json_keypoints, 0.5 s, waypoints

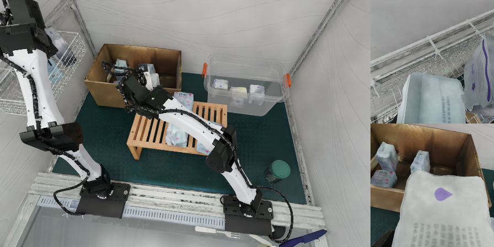R 348 151 284, 84 15 -52, 19 -98 3, 71. L 316 514 433, 39 68 -62, 87 -49 1, 45. Camera -167 -34 879, 53 3 -85, 11 -99 3
{"right": {"points": [246.8, 133.8, 346.2, 339.3, 196.0, 282.7, 356.6, 106.6, 285.6]}, "left": {"points": [269.5, 432.0, 506.5, 344.8, 498.1, 432.9, 287.8, 530.0, 432.2]}}

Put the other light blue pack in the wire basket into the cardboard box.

{"right": {"points": [244.7, 123.4, 371.1, 341.9, 181.5, 314.4, 357.0, 102.2, 316.6]}, "left": {"points": [224.7, 407.4, 555.5, 300.6, 487.7, 501.5, 253.5, 514.2, 501.7]}}
